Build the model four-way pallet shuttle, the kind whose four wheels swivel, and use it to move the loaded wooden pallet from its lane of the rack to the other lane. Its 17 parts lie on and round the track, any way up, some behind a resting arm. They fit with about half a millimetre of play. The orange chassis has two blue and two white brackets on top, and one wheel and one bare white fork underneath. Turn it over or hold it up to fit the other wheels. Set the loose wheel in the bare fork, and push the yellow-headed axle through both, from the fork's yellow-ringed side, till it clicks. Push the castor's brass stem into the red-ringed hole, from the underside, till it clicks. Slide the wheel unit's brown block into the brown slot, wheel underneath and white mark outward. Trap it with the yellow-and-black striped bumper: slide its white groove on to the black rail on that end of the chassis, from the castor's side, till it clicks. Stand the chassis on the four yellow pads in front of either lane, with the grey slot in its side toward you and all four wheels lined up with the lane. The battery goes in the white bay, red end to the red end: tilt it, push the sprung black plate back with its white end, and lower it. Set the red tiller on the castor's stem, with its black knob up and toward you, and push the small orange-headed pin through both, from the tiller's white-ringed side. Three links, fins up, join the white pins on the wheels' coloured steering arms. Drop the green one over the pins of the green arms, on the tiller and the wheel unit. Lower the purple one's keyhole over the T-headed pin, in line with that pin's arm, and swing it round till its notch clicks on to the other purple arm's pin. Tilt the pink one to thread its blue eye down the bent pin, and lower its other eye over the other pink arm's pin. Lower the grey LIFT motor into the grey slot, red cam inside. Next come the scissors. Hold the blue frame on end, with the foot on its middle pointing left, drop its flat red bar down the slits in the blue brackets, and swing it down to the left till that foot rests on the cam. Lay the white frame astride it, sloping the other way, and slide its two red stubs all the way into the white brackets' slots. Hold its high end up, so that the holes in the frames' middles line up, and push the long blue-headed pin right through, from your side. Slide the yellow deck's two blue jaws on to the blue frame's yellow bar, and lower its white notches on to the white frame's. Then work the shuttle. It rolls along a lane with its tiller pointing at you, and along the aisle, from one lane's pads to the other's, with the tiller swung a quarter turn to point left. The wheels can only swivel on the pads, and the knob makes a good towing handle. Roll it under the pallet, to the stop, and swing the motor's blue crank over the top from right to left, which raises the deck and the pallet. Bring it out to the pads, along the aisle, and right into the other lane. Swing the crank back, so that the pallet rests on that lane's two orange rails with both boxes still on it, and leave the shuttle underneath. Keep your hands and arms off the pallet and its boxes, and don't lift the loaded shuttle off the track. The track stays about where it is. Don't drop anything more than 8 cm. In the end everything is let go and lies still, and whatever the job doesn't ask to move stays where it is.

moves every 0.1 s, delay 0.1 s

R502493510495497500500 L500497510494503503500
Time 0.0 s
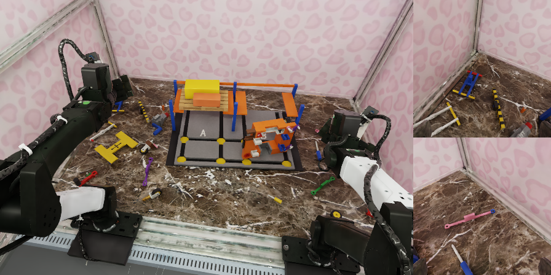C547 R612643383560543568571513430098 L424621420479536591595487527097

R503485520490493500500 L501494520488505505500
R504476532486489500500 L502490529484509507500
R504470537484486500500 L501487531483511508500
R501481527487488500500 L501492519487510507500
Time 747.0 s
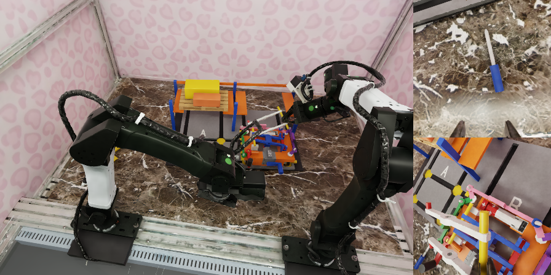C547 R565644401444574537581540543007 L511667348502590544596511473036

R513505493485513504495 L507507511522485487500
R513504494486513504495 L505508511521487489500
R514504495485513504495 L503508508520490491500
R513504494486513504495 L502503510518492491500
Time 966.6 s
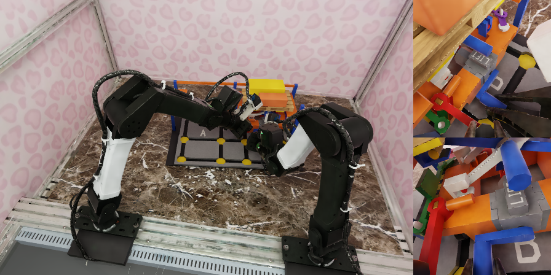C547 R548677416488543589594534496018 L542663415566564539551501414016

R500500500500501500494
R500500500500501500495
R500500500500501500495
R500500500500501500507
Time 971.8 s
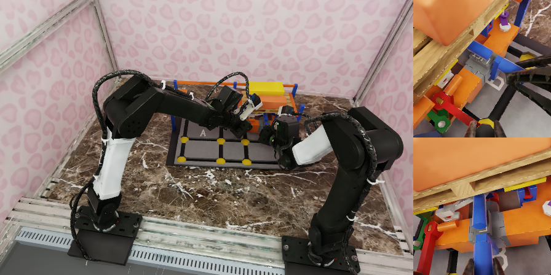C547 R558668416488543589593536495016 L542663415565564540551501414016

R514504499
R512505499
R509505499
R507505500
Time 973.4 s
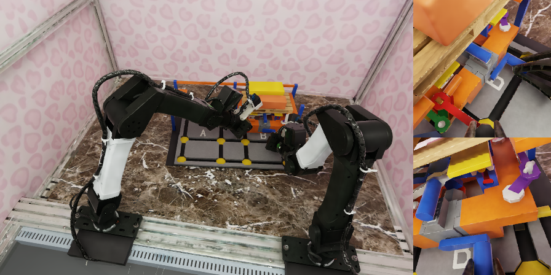C547 R566677415491545589594534493016 L542663415565564540551501414016

R496503500502497501500
R496502500501497501500
R496501499500497501500
R496501498500497501500
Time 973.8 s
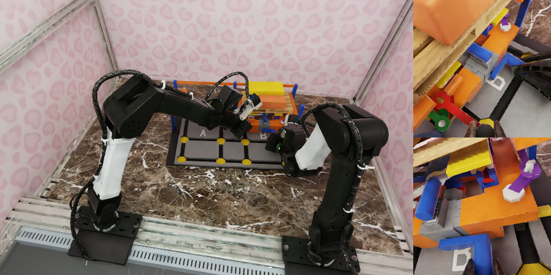C547 R566678416490543590594534494016 L542663415565564540551501414016

R496501498500497501500
R496501498500497501500
R496501498500497501500
R496501498500497501500
R496501499500497501515
R496501498500497501515
R496501498500497501510
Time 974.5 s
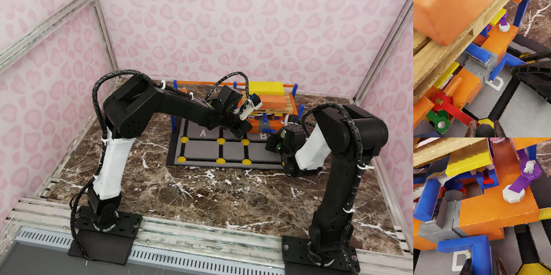C547 R566678416491543590594534494025 L542663415566564539551500414016

R496500499500497501500
R496500499500497501500
R497501498
R497500498
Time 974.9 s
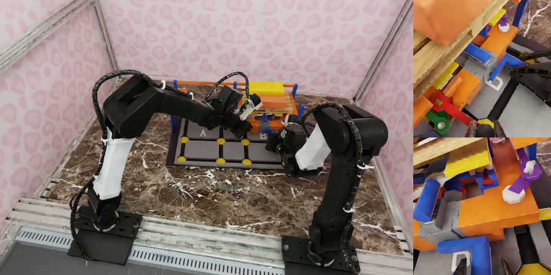C547 R566678416490543590594534494029 L542663415566564539551500414016

R498501498
R502496491499500500500
R506491484499502499500
R506489482
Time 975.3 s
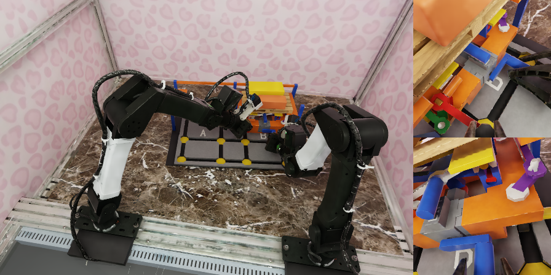C547 R565678415488543589594535495029 L542663415566564539551500414016

R505487485
R504493488
R504499486497501499500
R504501486497500499500
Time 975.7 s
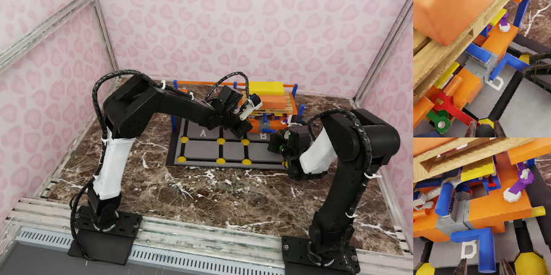C547 R566673411488541591594535496029 L542663415566564539551501414016

R504500487
R504499488
R502499491
R501501493
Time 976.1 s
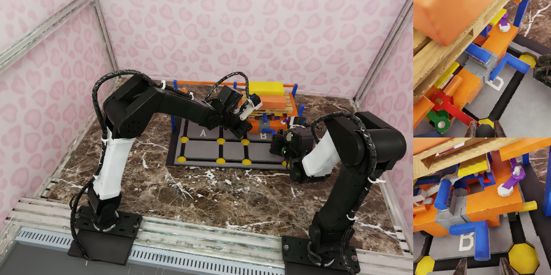C547 R567673408489541591593535495029 L542663415566564539551501414016

R501502495
R501504494
R501503495
R501503495
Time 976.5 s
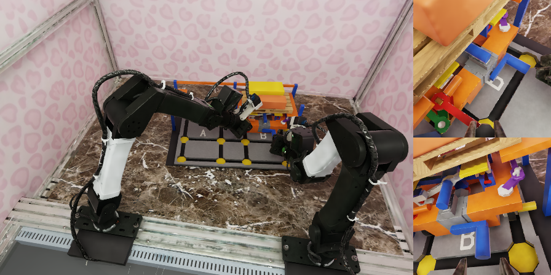C547 R567672408489541590593535495029 L542663415566564539551501414016

R501502496
R501502497
R501502498
hold
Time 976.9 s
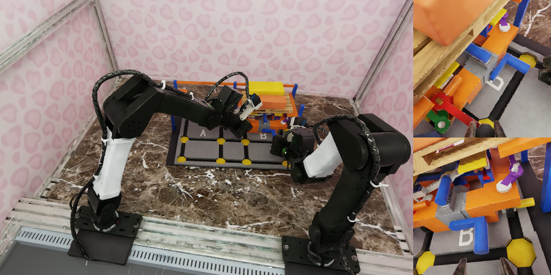C547 R567673407489543590594534495029 L542663415566564539551501414016

hold
hold
hold
L500500500500500500518
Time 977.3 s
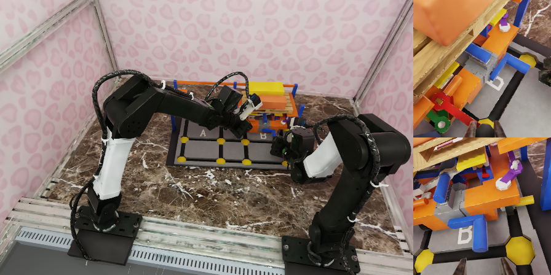C547 R567673407489543589594534495029 L542663415566564539551501414016

L500500500500500500518
L500500500500500500512
hold
hold
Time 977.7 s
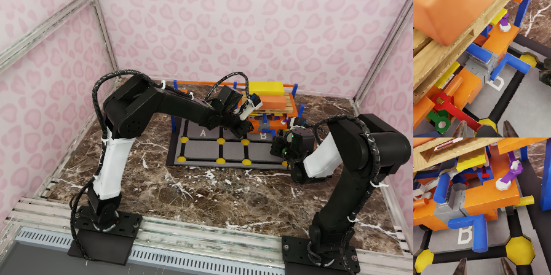C547 R567673407489543589594534495029 L542663415566564540551501414033

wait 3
L494494496
L488489493
L481483488
L477477485
L483482490
L489491495
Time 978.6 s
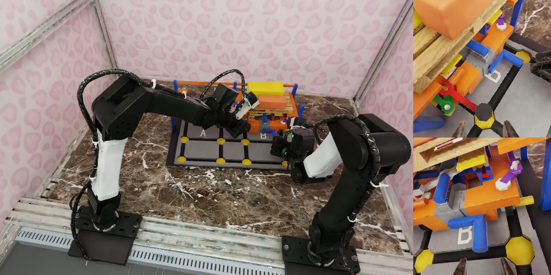C547 R567673407489543589594534495029 L538658412566564540551501414034

L494502498
L494507498498501502500
L495507498
L495506498
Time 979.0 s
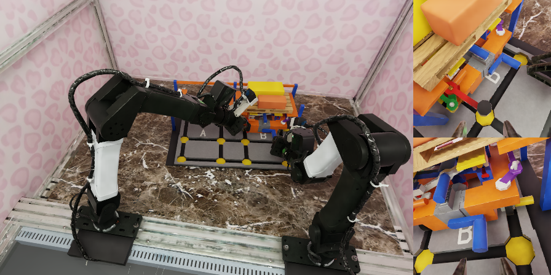C547 R567673407489543589594534495029 L537656412566563540551501414034

L496505498
L498502498
hold
hold
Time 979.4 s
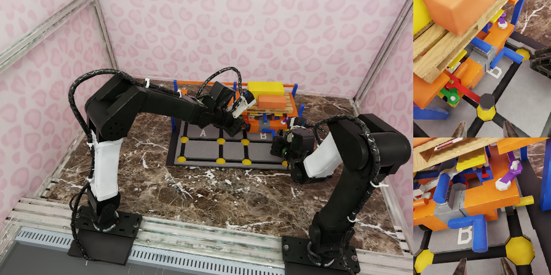C547 R567673407489543589594534495029 L535657411565565540551500414034

hold
hold
hold
hold
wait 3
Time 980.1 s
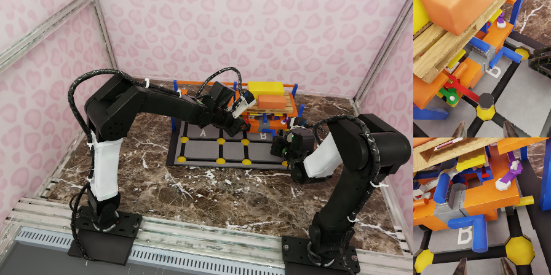C547 R567673407489543589594534495029 L535657411566564539551501414034

hold
R501492491 L493495495
R502485482 L486491489
R503483477 L480487485
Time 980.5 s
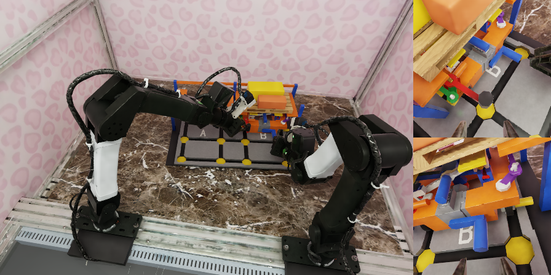C547 R567671406489542590594534495029 L534657410566565539551501414034

R502491478 L481485486
R502505479493500500500 L484489489
R501515483491500500500 L490497493
R501516485491500500500 L491502494
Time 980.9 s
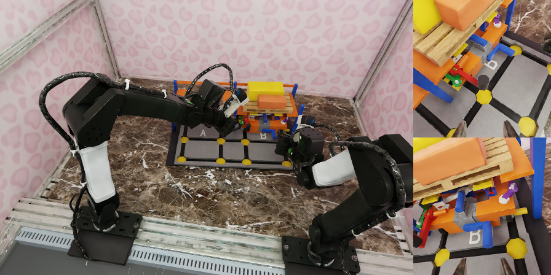C547 R568662400489536593594535497029 L528651406567563540551501414034

R501514487492500500500 L491503493
R500511487493500500500 L491502493
R500510488494500500500 L492499494
R500511491494500500500 L496499497
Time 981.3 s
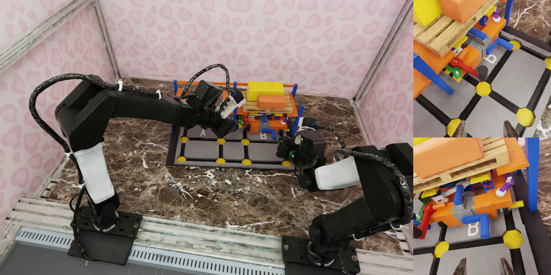C547 R569662398489538592594534496029 L526650404566564540551501414034

R500513493494500500500 L495501496
R499514495494500500500 L495502496
R499513495494500500500 L493502495
R499512495495500500500 L495502496
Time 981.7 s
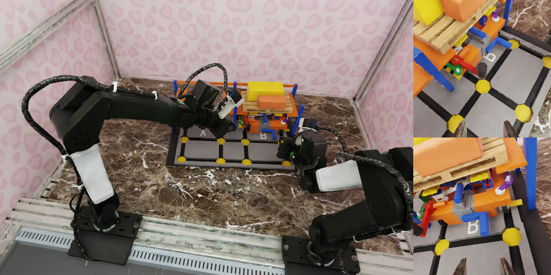C547 R569662397490539592594534496029 L524649403566563540551501414034

R499512496495500500500 L497502498
R500510496495500500500 L499504499
R500508498496500500500 L499505500
R500506499 L500504500
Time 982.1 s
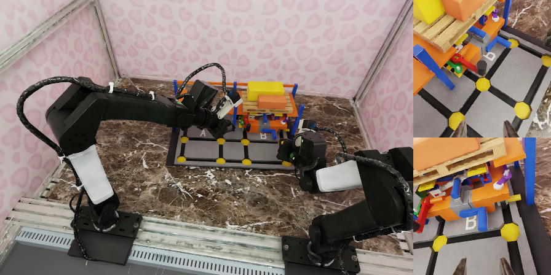C547 R569664396490542590594534495029 L523649402566563540551501414034

R499502500 L500504500
L500503500
L500503500
R500498502 L500503500
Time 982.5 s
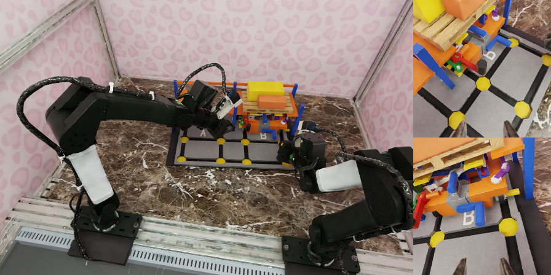C547 R569666395490544589594534494029 L523649402566564540551501414034

R500498502 L501503500
R500498502 L501503500
R500497502 L500502500
R500497502 L501502500
R500497502 L500502500
R500497502 L500502500
R500497502 L501502500
R500497502 L501502500
R500497502 L500502500
R500498501
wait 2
